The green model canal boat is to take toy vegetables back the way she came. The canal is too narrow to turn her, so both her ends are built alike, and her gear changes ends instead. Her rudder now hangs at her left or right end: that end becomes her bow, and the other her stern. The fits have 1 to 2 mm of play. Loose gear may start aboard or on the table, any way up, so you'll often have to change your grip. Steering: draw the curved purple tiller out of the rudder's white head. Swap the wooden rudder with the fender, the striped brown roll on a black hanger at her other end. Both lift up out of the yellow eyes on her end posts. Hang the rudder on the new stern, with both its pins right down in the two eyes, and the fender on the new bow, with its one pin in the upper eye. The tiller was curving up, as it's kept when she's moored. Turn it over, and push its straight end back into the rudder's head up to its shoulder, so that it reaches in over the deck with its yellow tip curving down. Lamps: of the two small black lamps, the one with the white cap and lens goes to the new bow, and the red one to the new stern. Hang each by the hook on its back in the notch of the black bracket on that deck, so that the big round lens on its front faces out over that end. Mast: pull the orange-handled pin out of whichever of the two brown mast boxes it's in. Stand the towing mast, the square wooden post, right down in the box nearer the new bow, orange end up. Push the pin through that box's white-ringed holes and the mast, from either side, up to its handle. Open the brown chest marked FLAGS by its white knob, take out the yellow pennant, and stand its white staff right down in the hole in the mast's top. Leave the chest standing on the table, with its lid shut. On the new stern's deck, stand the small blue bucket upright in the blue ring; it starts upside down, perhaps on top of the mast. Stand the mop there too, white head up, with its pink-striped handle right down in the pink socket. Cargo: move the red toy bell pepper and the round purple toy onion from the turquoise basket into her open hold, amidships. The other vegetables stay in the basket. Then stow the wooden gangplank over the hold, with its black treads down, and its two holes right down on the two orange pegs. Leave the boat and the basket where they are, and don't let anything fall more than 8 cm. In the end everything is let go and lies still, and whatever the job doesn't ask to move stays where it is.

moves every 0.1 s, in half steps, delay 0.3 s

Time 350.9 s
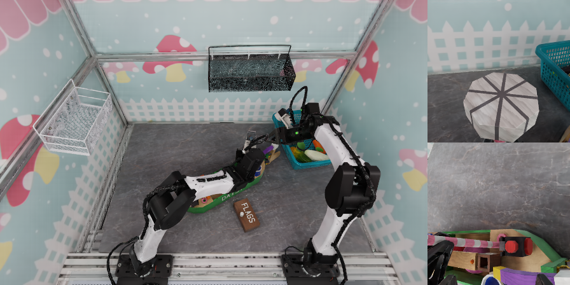C551 R559671391430565529570558542057 L540673389521524595598495480009

L495504497
L498494499
L500490500
L500488500
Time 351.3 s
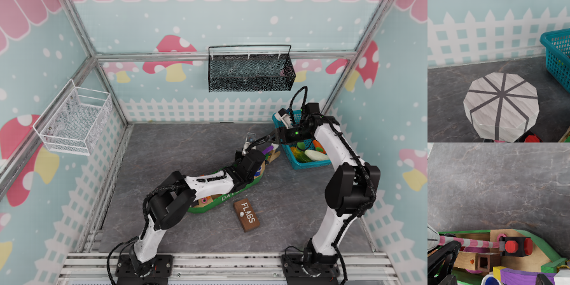C551 R559671391430565529570558542057 L539677388519529594598499480009

L500488500
L497494501507500497492
L496500499509500497492
L497502501509500497492
L498496503516500494492
L497496505520498494492
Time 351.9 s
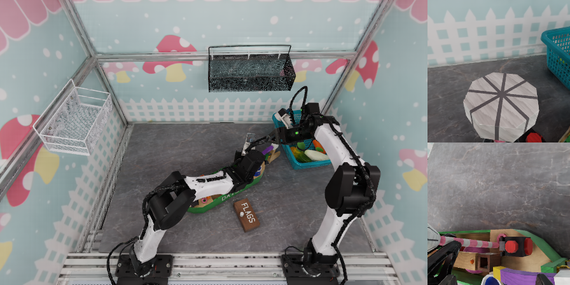C551 R559671391430565529570558542057 L538677387519528594598499480009

L497496505518498495492
L499496504514498497492
L501496506508498498492
L501502506507496500492
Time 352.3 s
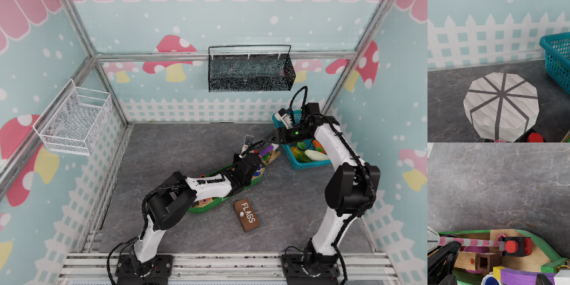C551 R559671391430565529570558542057 L538677387521523595598498479009

L498506506
L498508506
L498514506
L501518503
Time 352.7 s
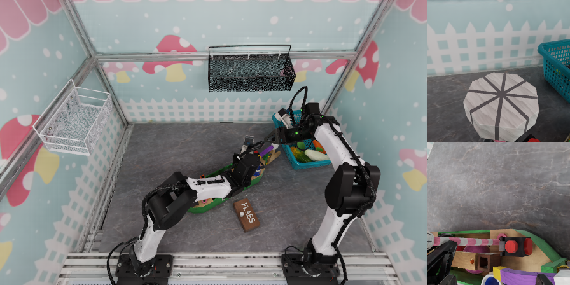C551 R559671391430565529570558542057 L538675387521518596598497479009

L503522502
L502520501
L502512501
hold
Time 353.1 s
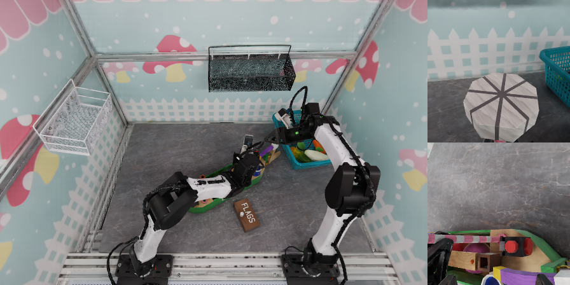C551 R559671391430565529570558542057 L538674388520516597598497481009

hold
hold
L500502500
L503504499499502497492
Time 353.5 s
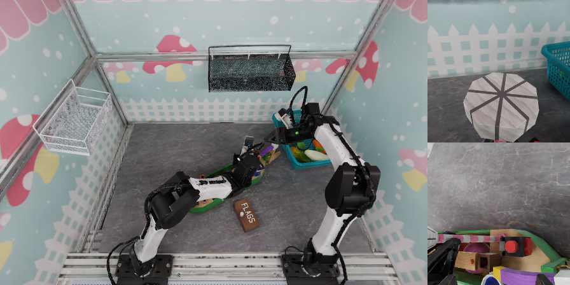C551 R559671391430565529570558542057 L538676388519517597598498481009

L503510499
L503512499
L503514499
L503510499
L504504498
L504504498
L504504498
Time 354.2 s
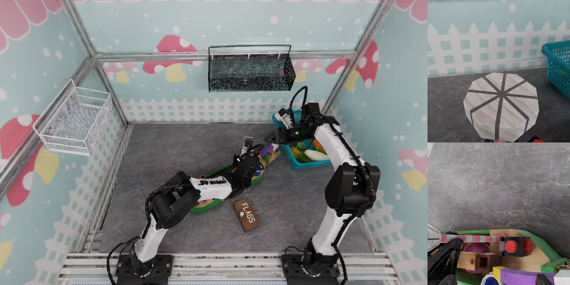C551 R559671391430565529570557542057 L538678388519517597598498481009

L503504499
L503504499
L503502499
hold
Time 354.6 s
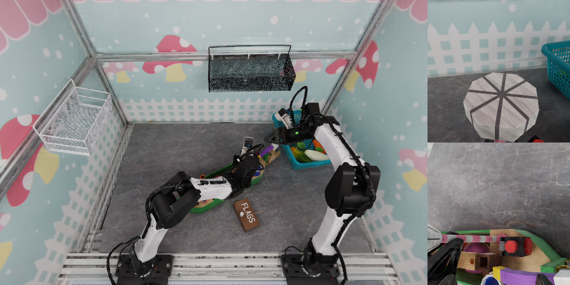C551 R559671391430565529570557542057 L538678388519517597598498481009

hold
hold
hold
hold
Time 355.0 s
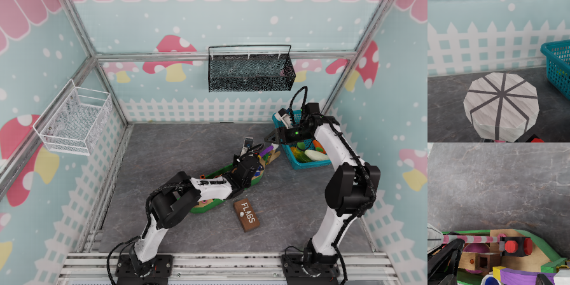C551 R559671391430565529570557542057 L538678388520517596598497480009

L500510500
L502522501501500498492
L501530503
L501532503
L502522501
L502506501
L502502501
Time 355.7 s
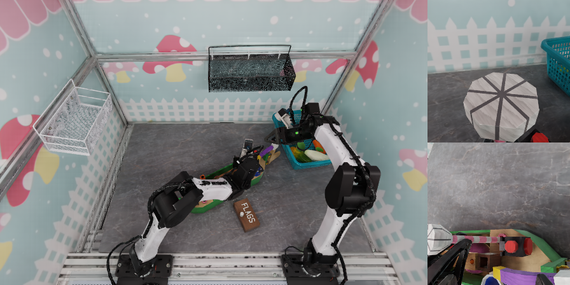C551 R559671391430565529570557542057 L538682388520518596598497480009

L502506501
L502512501
L502514501
L502510501
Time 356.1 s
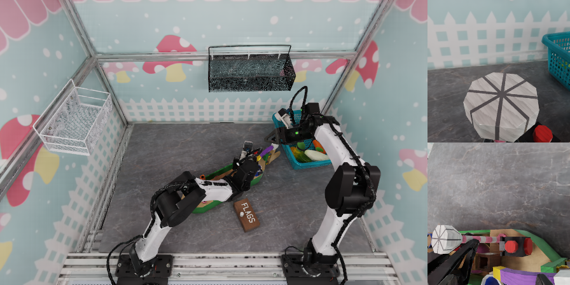C551 R559671391430565529570557542057 L538685388520517596598497480009

hold
L499496502
L499494502
L502494501
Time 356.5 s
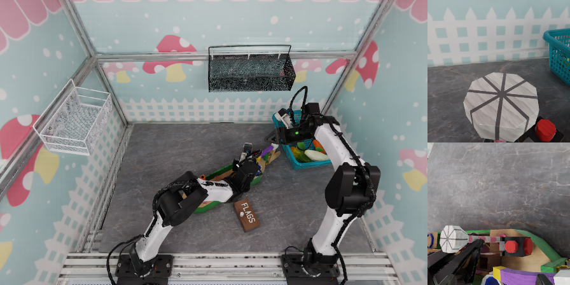C551 R559671391430565529570557542057 L538687388520518596598497480009

L502494501
L502494501
L502494501
L502494501
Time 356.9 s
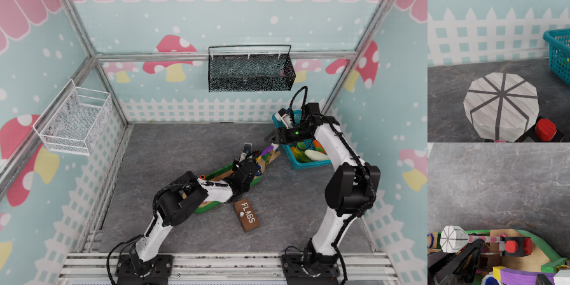C551 R559671391430565529570557542057 L538687388520517596598497480009

L502494501
L502496501
L502496501
L502494501
R500500500500500500487 L500498500501500498516
R500500500500500500487 L500500500500500500516
R500500500500500500493 L500500500500500500513
L498508499
L498510499
L497512498497500505500
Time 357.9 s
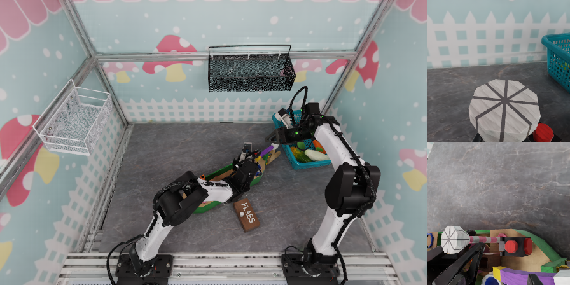C551 R559671391430565529570557542044 L539686388521515597598495480024

L495510485496500507500
L492510471496500507500
L488506459496498507500
L489494447
L487460446
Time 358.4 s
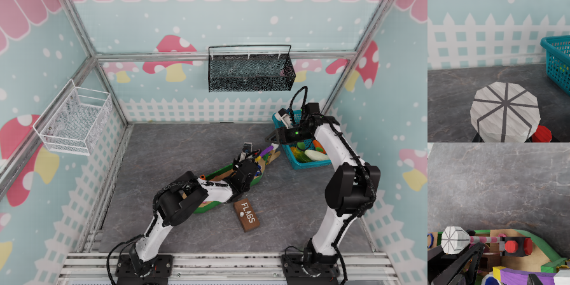C551 R559671391430565529570557542044 L538686388521515597598495480024

L483444446
L482414462
L482398476500494500500
L478392490497494501500
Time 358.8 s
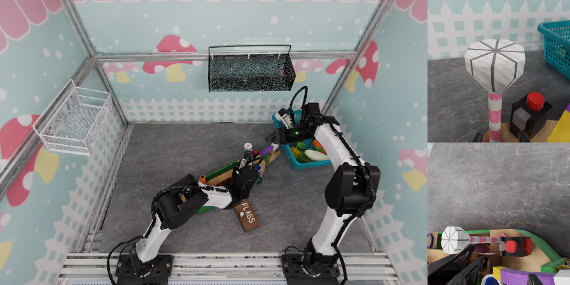C551 R559671391430565529570557542044 L538689381522518596597498478024

L478390497495494504500
L479418499495494504500
L459436512495492508500
L439452520490488512500
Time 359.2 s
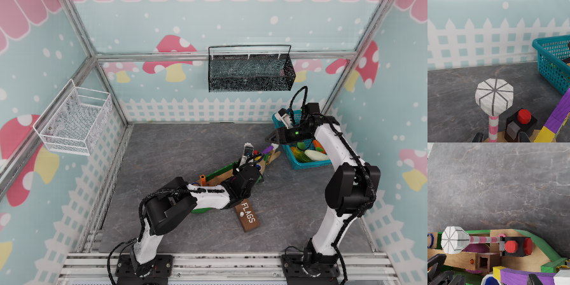C551 R559671391430565529570557542044 L538674378523517596597495478024

R492500483501506496500 L422468535490486512500
R483500467501512491500 L418472542492486509500
R473498446503520485500 L428490534493490507500
R458494439508524481500 L440508523491494506500
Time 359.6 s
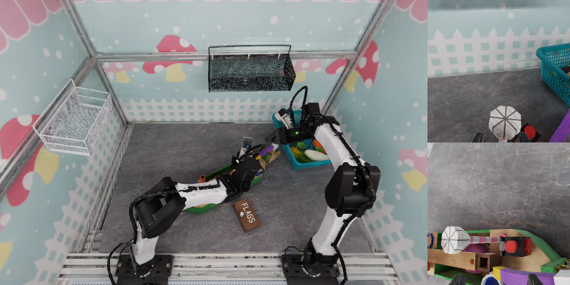C551 R559672390430565529571557541044 L534668380519519596598497481024

R465496455506524483500 L456514509493496507500
R471510464506528483500 L458516506493496507500
R472524470504532479500 L456512509494496506500
R466538457501534477500 L451516513495494504500
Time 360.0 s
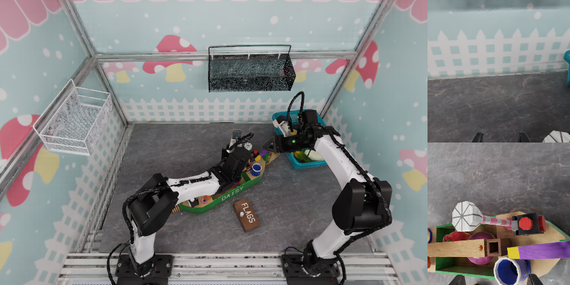C551 R555671379437570534577552536044 L523668388512522597599499488024

R476522478504526483500 L461506508496496502500
R484518480507530486500 L467502507497496501500
R484526477505534484500 L470500509
R473538456505536482500 L464506512499496502500
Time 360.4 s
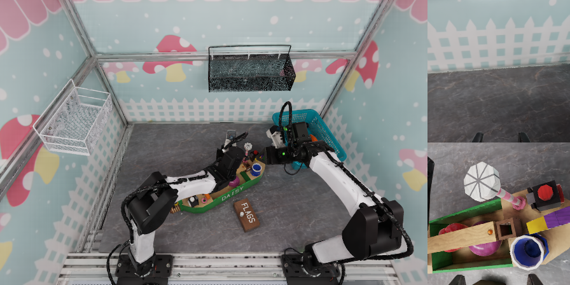C551 R547675366449576540586543528044 L517674391508527596600502491024

R480522475506530487500 L468502508
R489522481506534487500 L474500507
R489526476507538486500 L478502505499498502500
R481538456506538483500 L474508507
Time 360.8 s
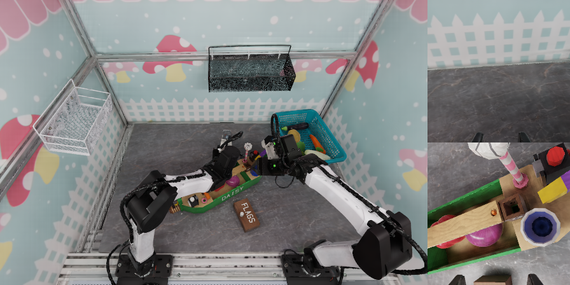C551 R542680357460580544591536519044 L512676393506528596600502493024

R479538448508540481500 L474508507498496503500
R486536452509546479500 L475508505
R489536455509548479500 L481508504
R495540449510548478500 L484508502
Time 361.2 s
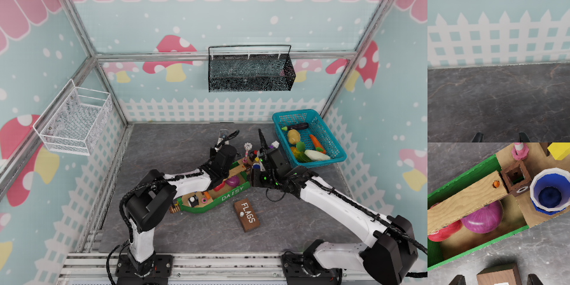C551 R538685348472583549596528508044 L510678395506528596600502494024

R500548445510550473500 L488506500
R506546451510546470500 L492504497
R507540449515544469500 L493504496
R502526449523544472500 L493504496
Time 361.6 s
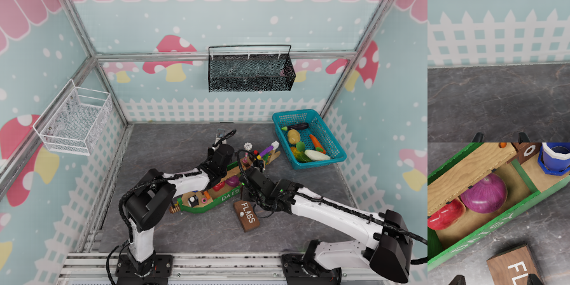C551 R532688339483583554597523496044 L508678396505528596600501494024

R499508466523534479500 L492504497
R500506467525534480500 L495504497
R505506470523534479500 L494500498
R505506474521526478500 L496498499
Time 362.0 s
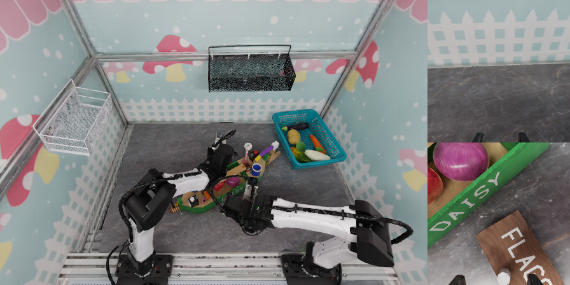C551 R528696325503582557598510482044 L508679396505528596600502494024

R506508476519522479500 L496496499
R512504482519520479500 L496496499
R508504481517518478500 L498496499
R510502488516512479500 L498496499
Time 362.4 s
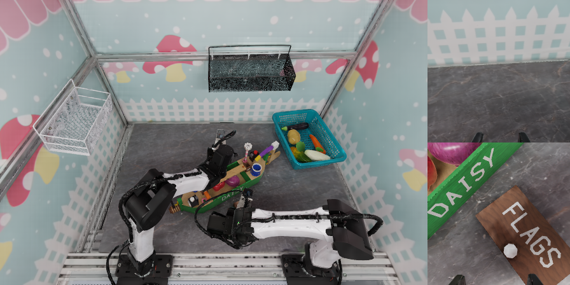C551 R526698320512579560595507471044 L508679396505529596600503494024

R516504494515510481500 L498496499
R517502499513508480500 L498496499
R511506498514506478500 L498496499
R510504499514504478500 L498496499
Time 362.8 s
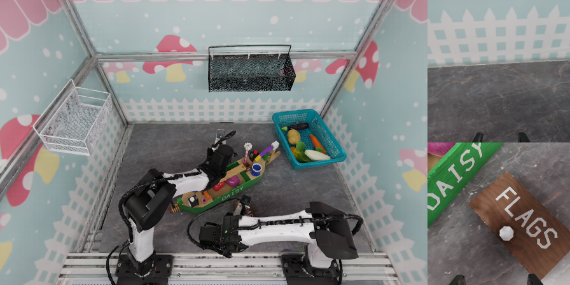C551 R524700316519578560593506463044 L508679396505529596600503494024

R516504505513502480500 L498496499
R519504515512500482500 L498494499
R520504520512498482500 L498494499
R520504518510498480500 L498496499
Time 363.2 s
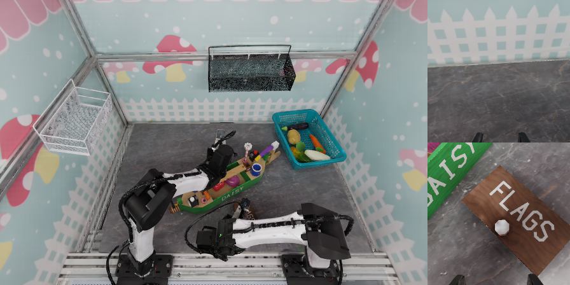C551 R524702314523577560591504459044 L508679396505529596600503494024

R518504516510498480500
R519504515510498480500
R519504515510498480500
R519504515510498480500
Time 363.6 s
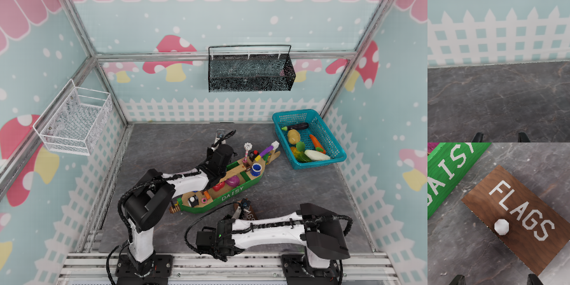C551 R524702314523576560591505459044 L507678395505529596600503494024

R519504515510498480500
R518502512509498482500
R516498508506498487500
R513494506504498491500
R508496503
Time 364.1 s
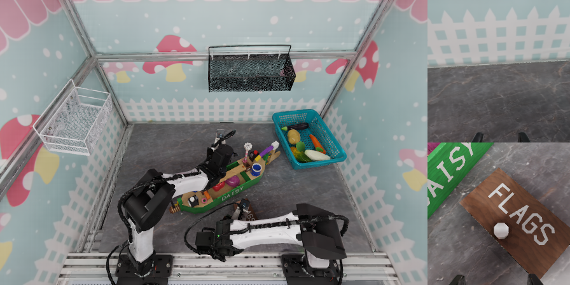C551 R525703315527574562591502459044 L507679395505529596600503494024

R506500502
hold
hold
hold
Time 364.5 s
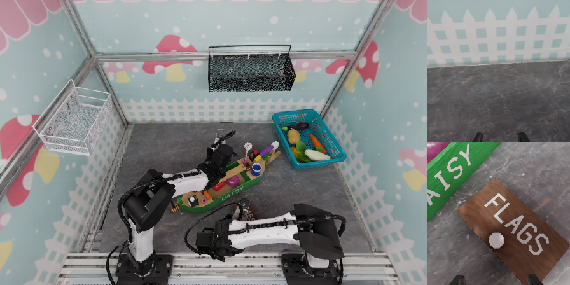C551 R526702316529571564592499460044 L507679395505529596600503494024

hold
R505514510
R512528522
R507526522
R497524522501500506500
R489522521502498508500
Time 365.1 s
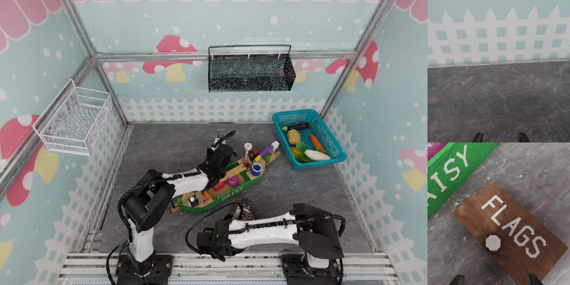C551 R528703317531571564591497459044 L507679395505529596600503494024

R489518517502498508500
R491520518502498508500
R489516517502498508500
R489516517502498508500
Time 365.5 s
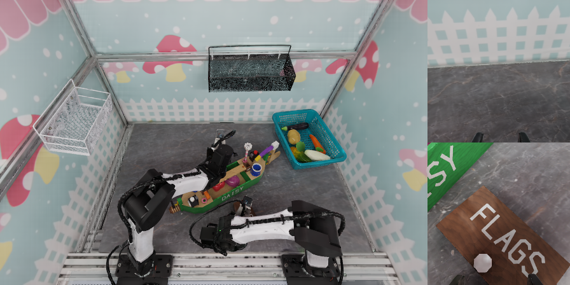C551 R531707321533571563591495458044 L507679395504529596600503494024

R487510513502498508500
R485512512503496507500
R487512513501496506500
R490514515501498506500
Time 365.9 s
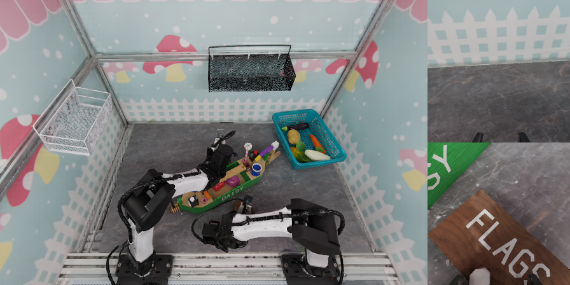C551 R532709322533571563590496458044 L507679395504529596600503494024

R492514516501498506500
R488510511503498507500
R486506507503496507500
R483502504503498507500
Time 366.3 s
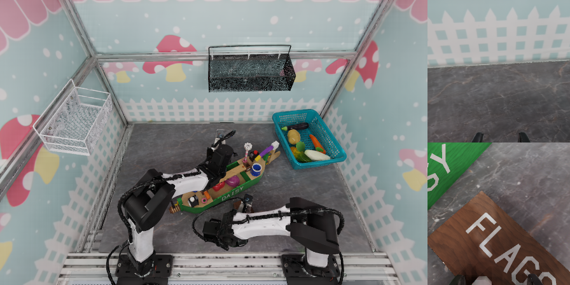C551 R533711324533571562591496458044 L507679395504529596600503494024

R486502503502498508500
R486502503500498507500
R486502503500498507500
R487502501500498507500
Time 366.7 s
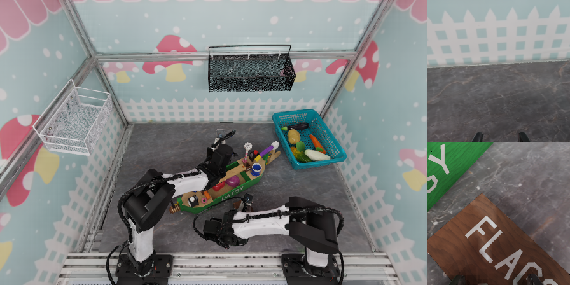C551 R533712325532571563591496458044 L507679395504529596600503494024

R490502501500500507500
R493502500
R494500498
hold
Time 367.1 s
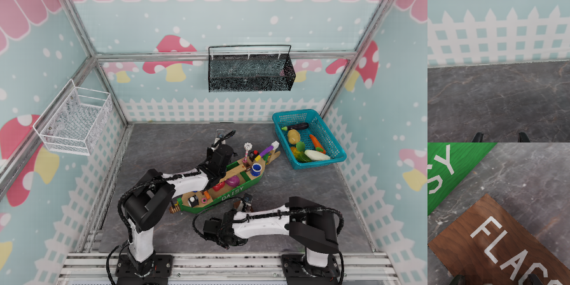C551 R532712325531571564591497459044 L507679395504529596600503494024

hold
hold
hold
hold
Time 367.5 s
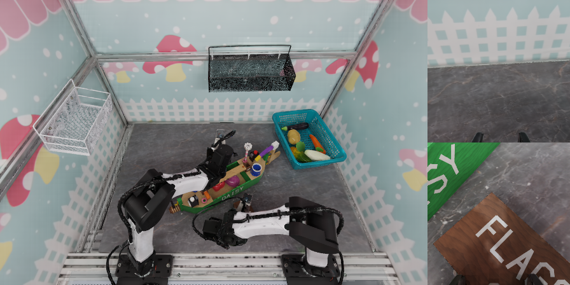C551 R531712326529571564591499459044 L507679395504529596600503494024

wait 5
R501500498498500499460
R501500498498500499460
R503500499499500497478
R503500499501500498488
R502500501501500498487
R502500501501500498487
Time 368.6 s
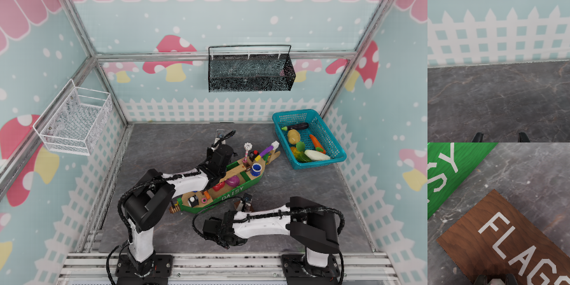C551 R531712325529572563591499459014 L507679395504529596600503494024

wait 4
R500496500497500505490
R499490497494500513490
R499484497491500525490
R498478499488498533490
R496474502487498539490
R494474506487496542490
R491476506489494543490
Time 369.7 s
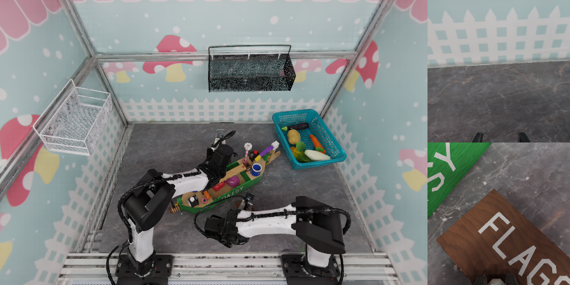C551 R531711325525576560590504457014 L507679395504529596600503494024

R490476508490494544490
R487474508492494545490
R486474510491494547490
R485474512493494548490
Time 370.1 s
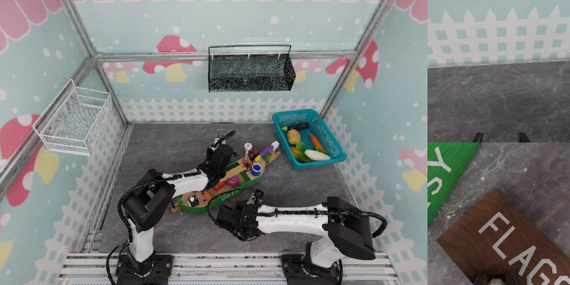C551 R533708324510584553587518455014 L507679395504529596600503494024

R485474512493494548490
R481472514493492551490
R481470514492492552490
R480470516494492553490
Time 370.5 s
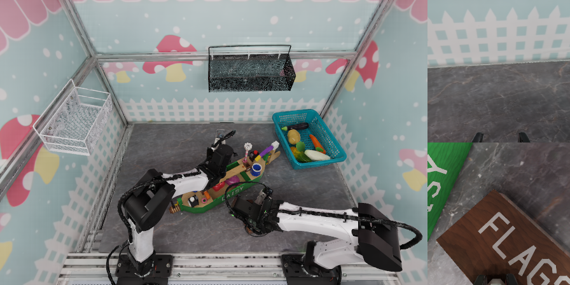C551 R536706324495589546582530451014 L507679395504529596600503494024

R480470516496492554490
R480472516496490554490
R480472516496490554490
R483474515497490553490
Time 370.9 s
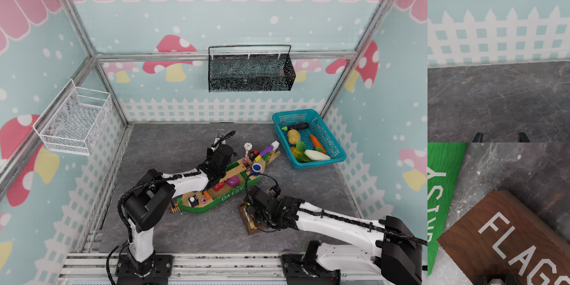C551 R539704325474589538572544446014 L507679395504529596600503494024

R483476515497490553490
R486478515498490554490
R487478516498488554490
R489482514498488554490
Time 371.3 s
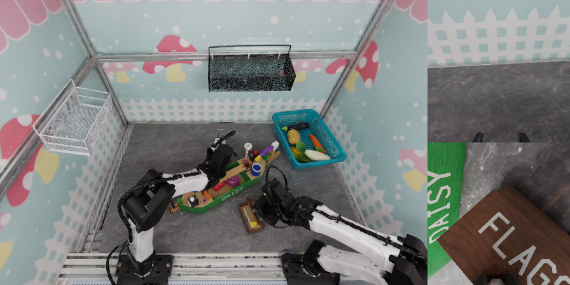C551 R541702326455584532560555441014 L507679395504529596600503494024

R490484512499488552490
R491488511499488552490
R495490508499488549490
R496492507499488549490
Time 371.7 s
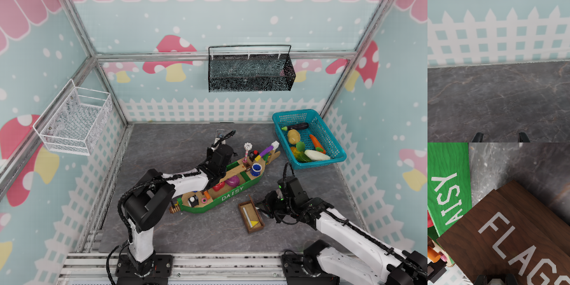C551 R544701328438573528544562436014 L507679395504529596600503494024

R496490509499488549490
R496494507500488548490
R498496503500488543490
R494494498505488532490
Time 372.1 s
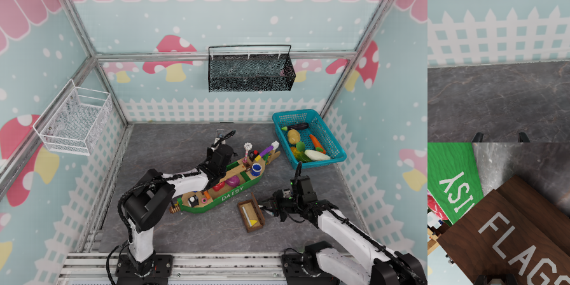C551 R546701329425561526530566432014 L507679395504529596600503494024

R497498498504490527490
R498502496502492525490
R499504497500494526490
R499506494501494524490
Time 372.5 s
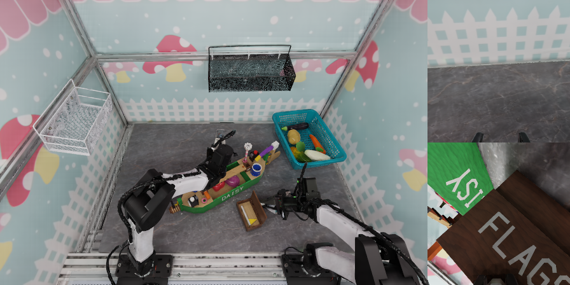C551 R547702331414547522518568429014 L507679395504529596600503494024

R498506496502494518490
R499506497502496516490
R498504496502496511490
R498504496503496507490
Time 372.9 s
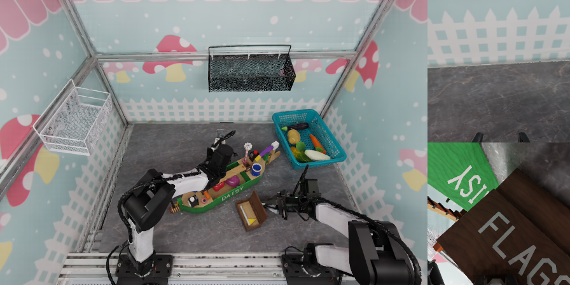C551 R548702331409537521511568427014 L507679395504529596600503494024

R496504495505496503490
R496504495505498503490
R496502495
R498502496
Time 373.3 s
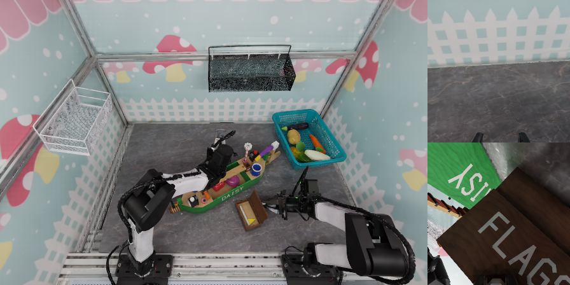C551 R548703332408533520509568427014 L507679395504529596600503494024

R498502496
hold
hold
hold
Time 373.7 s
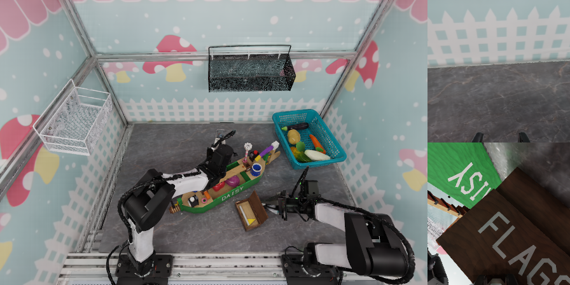C551 R548703331407532520509569428014 L507679395504529596600503494024

hold
hold
R501500498500498500524
R501500498498500499524
